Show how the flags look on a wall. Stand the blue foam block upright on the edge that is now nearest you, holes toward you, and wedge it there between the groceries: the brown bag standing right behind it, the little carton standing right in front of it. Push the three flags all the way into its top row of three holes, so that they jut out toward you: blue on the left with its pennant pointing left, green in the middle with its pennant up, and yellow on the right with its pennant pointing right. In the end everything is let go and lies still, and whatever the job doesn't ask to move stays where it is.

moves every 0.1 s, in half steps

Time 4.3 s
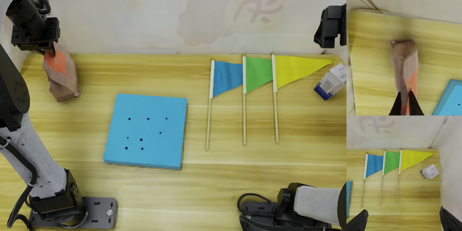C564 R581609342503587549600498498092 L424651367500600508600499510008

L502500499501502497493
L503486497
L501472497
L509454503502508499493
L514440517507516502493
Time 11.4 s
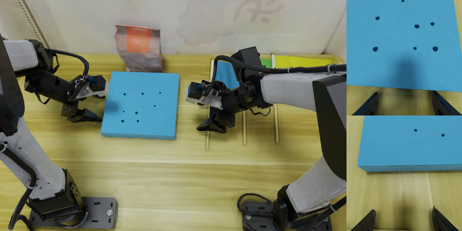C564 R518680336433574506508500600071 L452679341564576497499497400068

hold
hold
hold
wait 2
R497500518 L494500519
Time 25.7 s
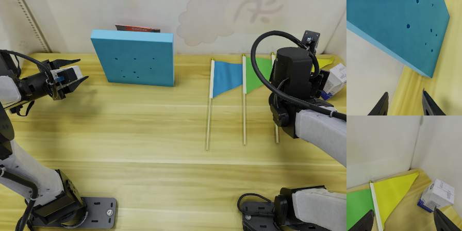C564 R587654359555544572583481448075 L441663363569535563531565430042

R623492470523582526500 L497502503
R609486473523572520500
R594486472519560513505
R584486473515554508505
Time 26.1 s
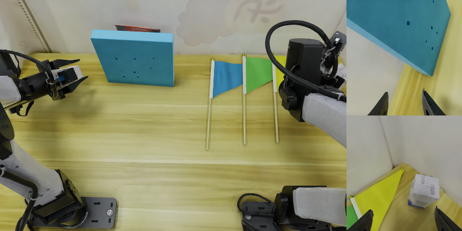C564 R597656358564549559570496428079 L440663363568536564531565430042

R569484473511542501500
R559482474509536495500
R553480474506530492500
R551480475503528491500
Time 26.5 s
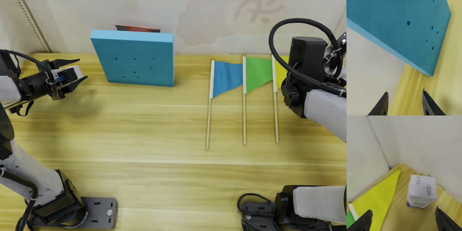C564 R599656357565550557566500425080 L440663363568536564531565431042

R551480475503528491500
R551480475503526491500
R541482478503522491500
R529488484501516491500
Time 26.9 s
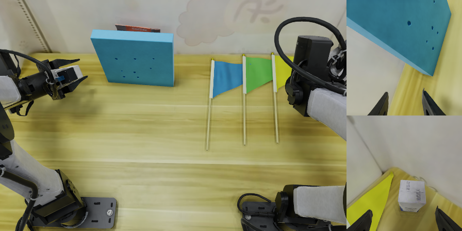C564 R604655355571548552560500420080 L440663363568536564531565431042

R518490490500510494500
R511494494501506496500
R505498496
hold
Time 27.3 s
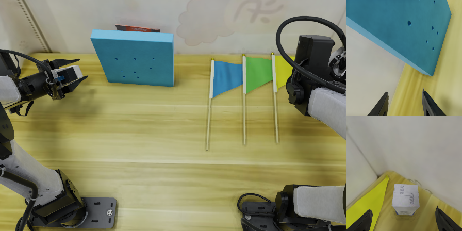C564 R606654354574546549556498417080 L440663363568536564531565431042

hold
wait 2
R503512503
R511522507
R518544509
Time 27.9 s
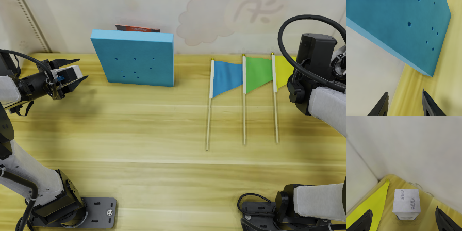C564 R608653356575543550555502416080 L440663363568535564531565431042

R520562508492498501500
R521576506488496502500
R520578504486494502500
R516570503489494504500
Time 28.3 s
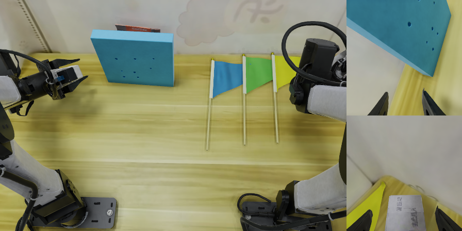C564 R613662359576543548553502415080 L440663363568535564531565431042

R509562501489494504500
R504550499490492503500
R501540497490492503500
R497528497490494503500
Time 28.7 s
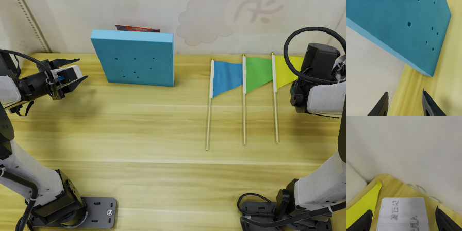C564 R615667359576544548553501415080 L440663363568535564531565431042

R494520500492494502500
R494514500494494502500
R494514500494494502500
R494512500494494502500
R494512500494494502500
R494512500494494502500
R494512500494494502500
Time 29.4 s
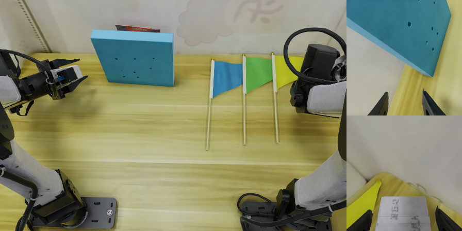C564 R615668360575545548554500416080 L440663363568535564531565431042

R495512497496496501500
R495510497
R497508497
R497506497
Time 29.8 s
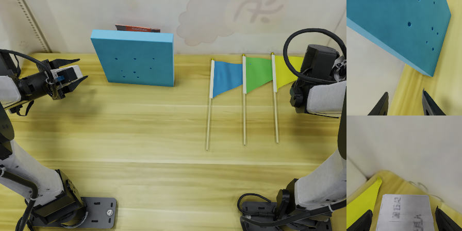C564 R615669360574546549555499417080 L440663363568535564531565431042

R499504496
hold
hold
hold
hold
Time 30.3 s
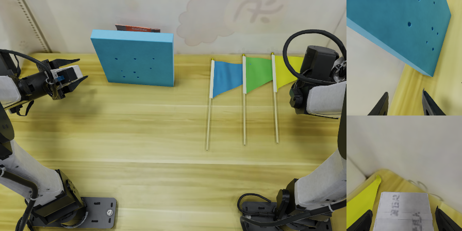C564 R615669359574546548555499417080 L440663363568535564531565431042

R500498500500500500460
R500498500500500500460
R500498500500500500476
R500498500500500500484
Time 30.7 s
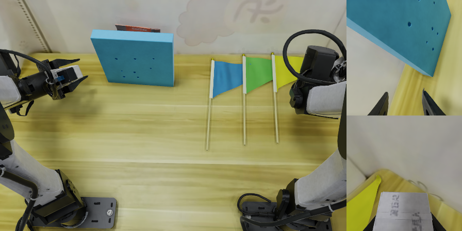C564 R615669359574546549555499417050 L440663363568535564531565431042

R500498500500500500485
R500498500500500500485
R500482500
R500466500
R492442502
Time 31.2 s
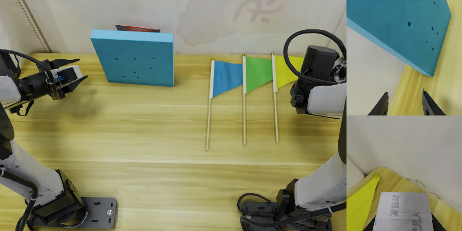C564 R614669358574549547555496417050 L440663363568535564531565431042

R486418509506496498490
R444418514514488498490
R404420523520480496490
R369440517520474498490
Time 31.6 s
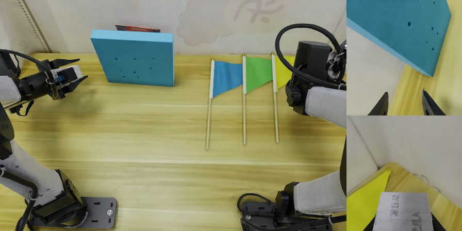C564 R603662358568550554564495424050 L440663363568535564531565431042

R361462499514476498490
R362474488512480498490
R363474488515482499490
R364470490519484500490
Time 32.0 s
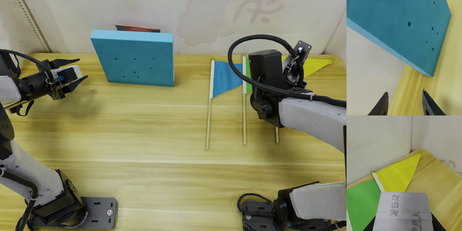C564 R576663356555552565579492439050 L440663363568535564531565431042

R364468490521484501490
R363464494522484503490
R361462501522486503490
R358462504521484506490
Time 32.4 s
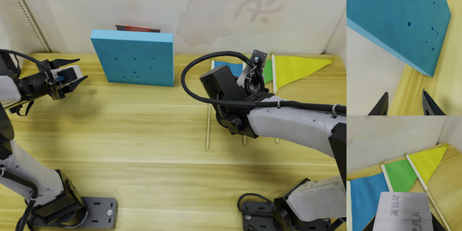C564 R552664353543552574588492454050 L440663363568535564531565431042

R354462505521484508490
R354462503521484508490
R349464503519482506490
R349466501519480506490
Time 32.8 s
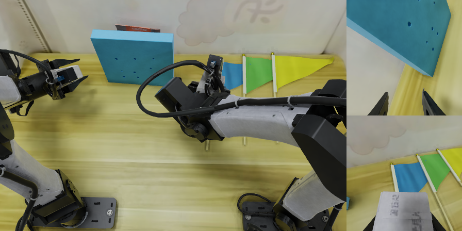C564 R526664351530552580595494469050 L440663363568535564531565431042

R347468502517480507490
R348468499516478505490
R348470497515478506490
R355472501515480506490
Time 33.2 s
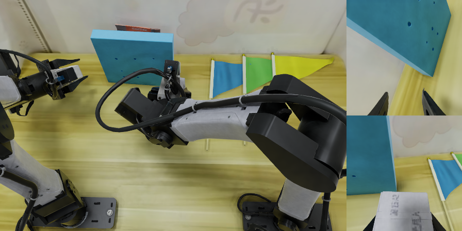C564 R501665350516551585599496484050 L440663363568535564531565431042

R361474505514480504490
R388482518513488502490
R407488526511492501490
R430488529511498503490
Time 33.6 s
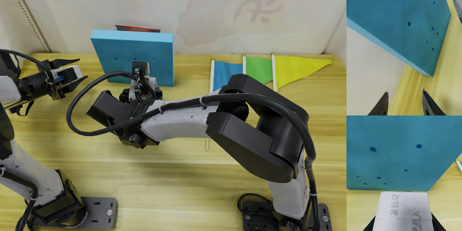C564 R484667352509550586600496492050 L440663363568535564531565431042

R442488529509500503490
R455482523509500503490
R464478520510502505490
R475478512509502503490
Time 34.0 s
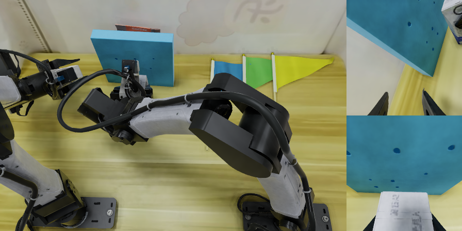C564 R479669355508549587600496493050 L440663363568535564531565431042

R480478511508502504490
R485478507508502504490
R485478507508502504490
R485478507508502504490
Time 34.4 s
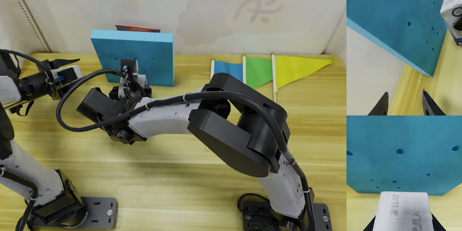C564 R478669355508549587600496493050 L440663363568535564531565431042

R485478507508502504490
R491480505508502504490
R495482504507502502490
R499486503
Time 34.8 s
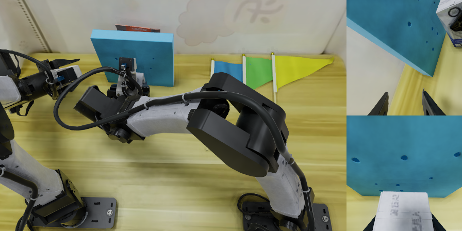C564 R477667356508548588600498492050 L440663363568535564531565431042

R498490501
R498492501
R497496499
R497496499
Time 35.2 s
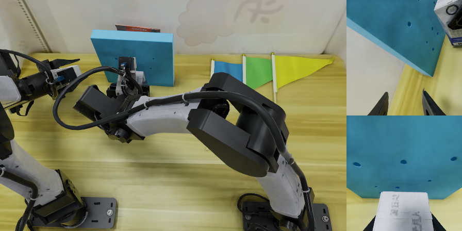C564 R477666356509546588600498491050 L440663363568535564531565431042

hold
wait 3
R501502510
R502504520
R505508528
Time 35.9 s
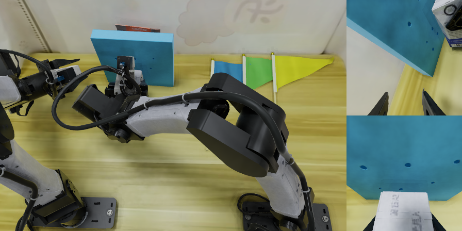C564 R476665357507545589600500493050 L440663363568535564531565431042

R509514533
R513520540
R516524543494502496490
R516526541494500496490
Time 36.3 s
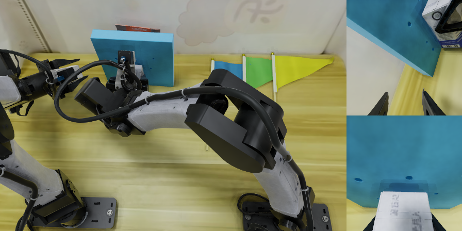C564 R476666362507544590600499492050 L440663363568535564531565431042

R511524541495500497490
R512522530495498497490
R511520520493500498490
R510518511492500496490
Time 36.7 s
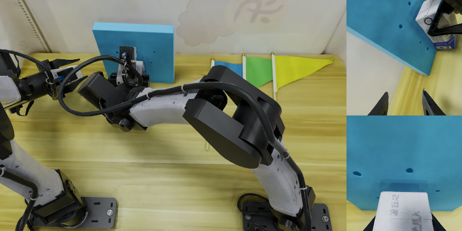C564 R476666365507544590600499492050 L440663363568535564531565431042

R509518510493500498490
R509518510
R509518510
R509516508
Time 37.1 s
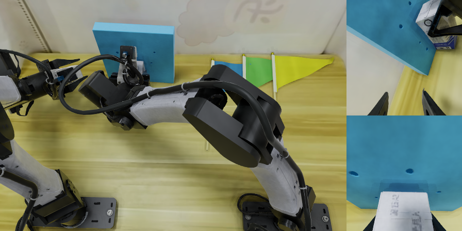C564 R477668366507545589600499492050 L440663363568535564531565431042

R508510504
R504506501
R503502501
hold
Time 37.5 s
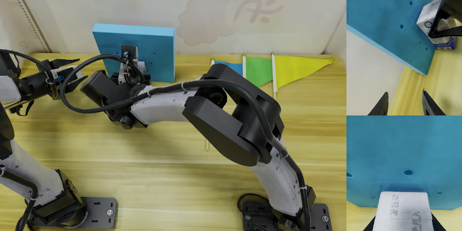C564 R477668366507546588600499493050 L440663363568535564531565431042

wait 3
R503502501
R501506504
R501506504502500499523
R501504504502500499523
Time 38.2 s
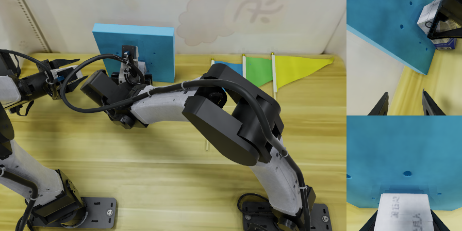C564 R477668366507546589600499492064 L440663363568535564531565431042

R503506501499500498515
R501510497
R499510496
R499510496
R498496482
R496480468
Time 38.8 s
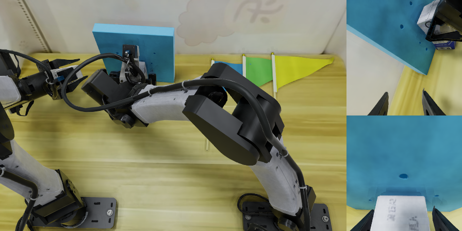C564 R479669366509547588600496491072 L440663363568535564531565431042

R492452444
R483418428502498508500
R501402426499500515500
R525400435492502521500
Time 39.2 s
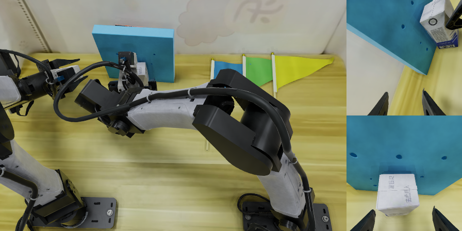C564 R481663356512551585599489493072 L440663363568535564531565431042

R569424448478504524500
R600458451464504524500
R619490457450502521500
R622506462441502519500
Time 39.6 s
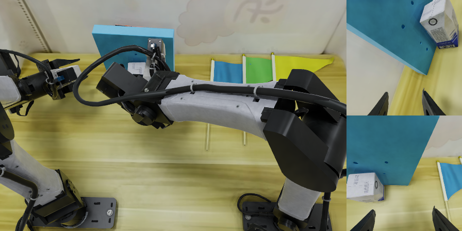C564 R499655350512565575599493490072 L440663363568535564531565431042

R606516463435500519493
R589522465431496520493
R568528469425492520487
R554530472419490522490
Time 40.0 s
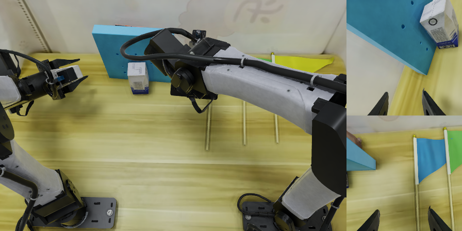C564 R519658348514588545599492486058 L440663363568535564531565431042

R529524484418490527484
R513530494416490527488
R502536493421490528485
R494530496429490527490
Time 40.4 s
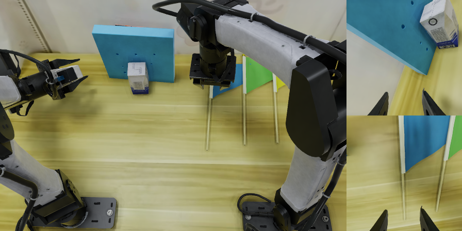C564 R528663348508600502599492487037 L440663363568535564531565431042

R488518495445492526490
R485512499457492524494
R486508496467494521494
R486506496472496518500
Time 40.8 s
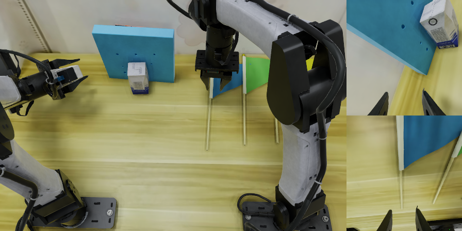C564 R529666349503598478599495490027 L440663363568535564531565431042

R485502494483498514500
R483500493491498511500
R485496492495500510500
R487496492494500508500
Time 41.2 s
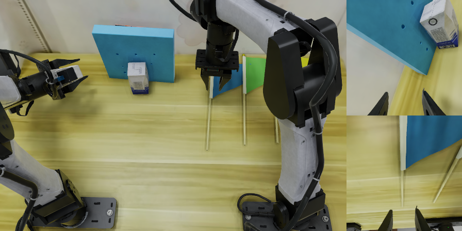C564 R529667349501597475600497492026 L440663363568535564531565431042

R489498491494500508500
R489500491494500508500
R491500492496502506500
R494500494
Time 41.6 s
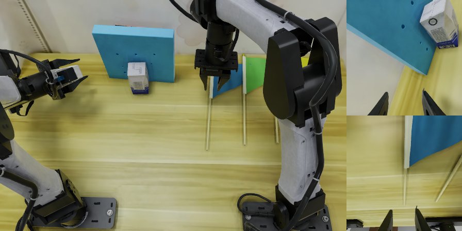C564 R527666348498596474600500492026 L440663363568535564531565431042

R498500494
hold
hold
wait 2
R503518497
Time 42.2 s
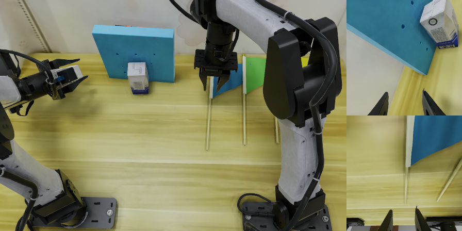C564 R527666348497596473600501491026 L440663363568535564531565431042

R504534494
R507558489
R509572489499504498500
R509568489
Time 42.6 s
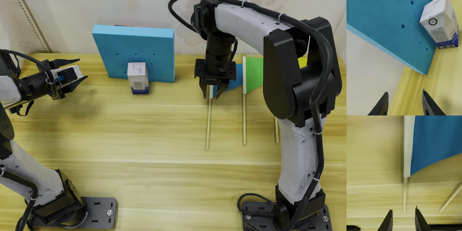C564 R528675347497596473600500491026 L440663363568535564531565431042

R508558491
R504548494
R503542497
R503534497
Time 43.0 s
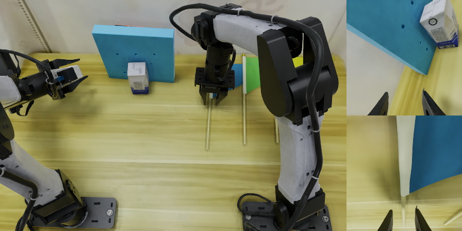C564 R528683346497596472600500491026 L440663363568535564531565431042

R503528497
R503520497
R504512499
R502508499
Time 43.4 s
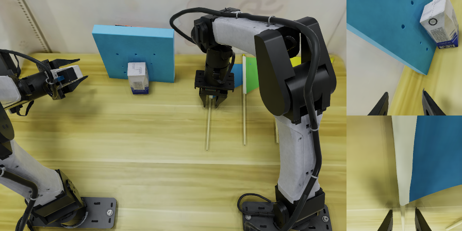C564 R528685346497596472600500490026 L440663363568535564531565431042

R502508499
R502508499
R502508499
R502506499
R502506499
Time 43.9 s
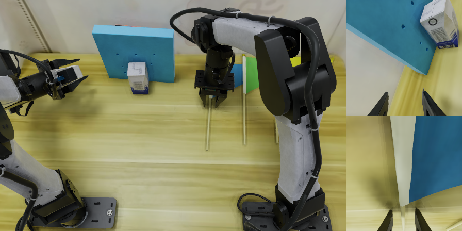C564 R528685346497596472599500490026 L440663363568535564531565431042

R501506497
R501506497
R503506497
R503506497
R503506497
R503506497
R501506497
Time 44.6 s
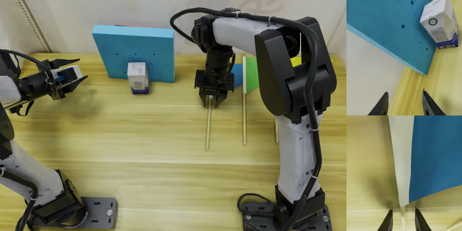C564 R528685346497596472599500489026 L440663363568535564531565431042

R501506497500498500474
R503506497500498500474
R493506498499498504494
R491506499
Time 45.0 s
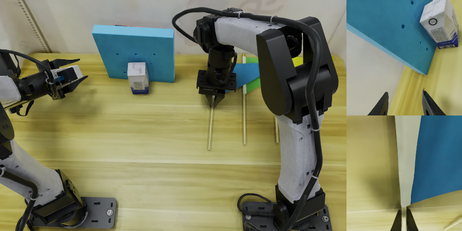C564 R530685346498596472599499488005 L440663363568535564531565431042

R491506499
R491506499
R491484499
R491464499
R491438490503492503496
R491412484509484503496
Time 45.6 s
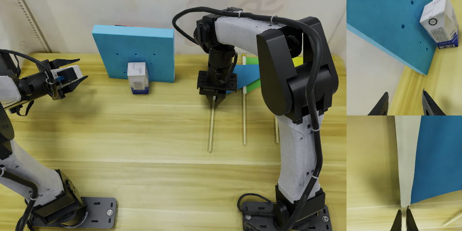C564 R530683344499595469599497489005 L440663363568535564531565431042

R492408456522462503496
R492412429537440505496
R496430398540422502496
R502444390541414497496
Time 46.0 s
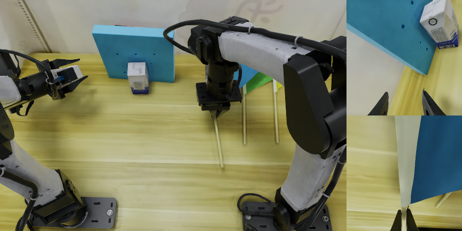C564 R529673330503598483599500516005 L440663363568535564531565431042

R508452390541412495496
R510454396542412495496
R504454410542412495496
R497456421540414493496
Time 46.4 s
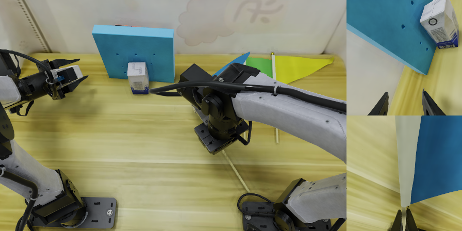C564 R529668310507600504581492558005 L440663363568535564531565431042

R485460442536414495496
R479462454534416493496
R469462470530416490496
R460462479529414491496
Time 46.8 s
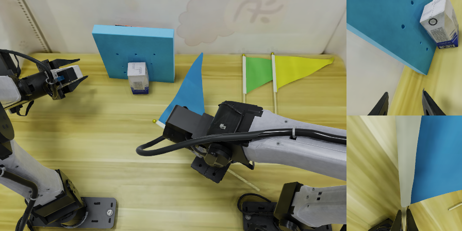C564 R525665300504598520547481586005 L440663363568535564531565431042

R450460495524412490496
R437456508522410491496
R420452524520406489496
R411452531517402488496
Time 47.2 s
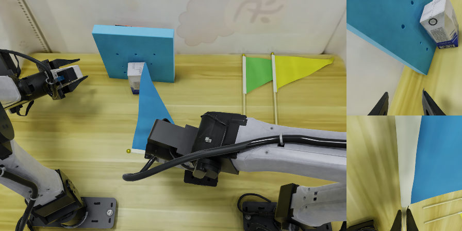C564 R515663301499596527506473596005 L440663363568535564531565431042

R404452542515400487496
R402452547513398483496
R397452557511398482496
R395454564510398480496
